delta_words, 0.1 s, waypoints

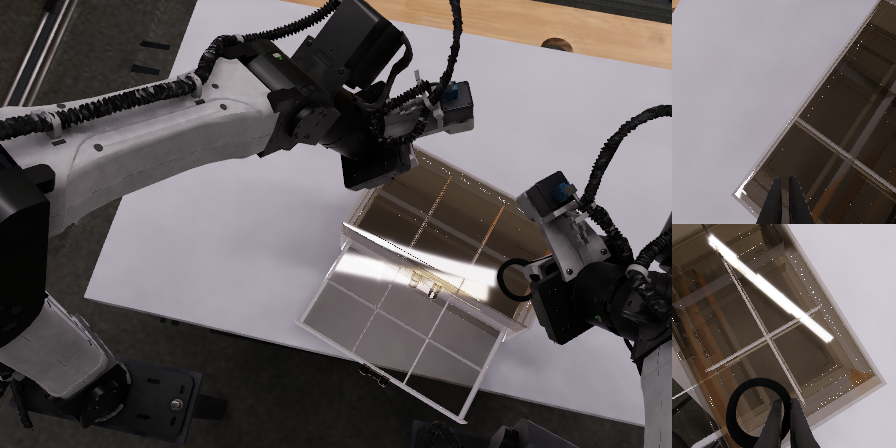R 213 589 156, -26 86 44, 88 2 48, 7. L 82 591 289, 60 79 7, 11 1 -99, 6. Camera 709, 0 94 34, 100 0 0

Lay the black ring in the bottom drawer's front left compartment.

R left 5 up 54 near 2 tipnear 1 close 7 L left 7 down 8 near 4 tipnear 2 tipleft 3 open 1
